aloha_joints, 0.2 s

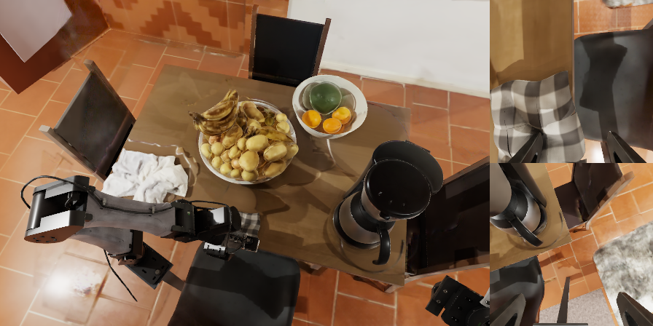R joints -13 77 100 -85 -6 -11, 277 -355 313, 47 0 -88, 0 -100 -1, 92. L joints -49 76 32 -18 3 23, 186 96 32, 28 -37 -89, -93 -33 -15, 65. Camera 21 -54 934, 38 26 -89, 57 -82 0
[-0.849, 1.325, 0.552, -0.311, 0.048, 0.400, 0.71, -0.231, 1.341, 1.744, -1.477, -0.098, -0.200, 1.00]

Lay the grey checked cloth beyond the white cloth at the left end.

[-0.851, 1.325, 0.553, -0.313, 0.046, 0.400, 0.69, -0.231, 1.341, 1.744, -1.477, -0.098, -0.200, 1.00]
